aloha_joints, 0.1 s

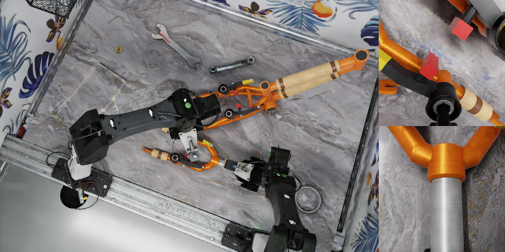R joints 8 80 30 -27 -35 -80, 211 -176 20, 9 60 -79, 99 1 12, 26. L joints -47 113 94 -71 0 96, 255 30 95, -1 0 -100, -61 79 1, 11. Camera 15 -73 1181, 23 8 -97, 35 -94 0
[-0.820, 1.974, 1.649, -1.243, 0.006, 1.669, 0.12, 0.145, 1.398, 0.532, -0.470, -0.615, -1.402, 0.27]

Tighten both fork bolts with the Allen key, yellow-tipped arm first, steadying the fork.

[-0.819, 1.898, 1.688, -1.281, 0.005, 1.670, 0.00, 0.146, 1.399, 0.531, -0.472, -0.608, -1.389, 0.20]
